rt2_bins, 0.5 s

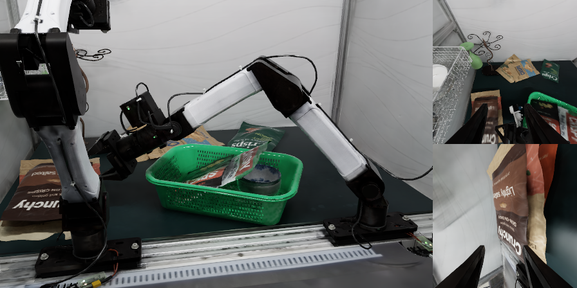R 214 314 123, 20 86 -47, -4 -48 -88, 58. L 277 293 440, 85 -4 -52, -5 -100 0, 56. Camera -674 168 507, 92 -16 -36, -17 -98 0

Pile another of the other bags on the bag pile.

0 168 98 156 129 131 99 85 128 128 128 128 128 128 93
